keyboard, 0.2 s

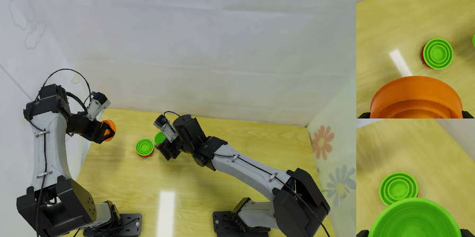R -47 701 352, -62 65 45, 60 1 80, 77. L -253 640 358, 39 86 33, 83 -19 -52, 74. Camera 852, 1 84 54, 100 -1 0

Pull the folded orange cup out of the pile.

R> a37 f2 w7 x15 L> a1 i1 x15
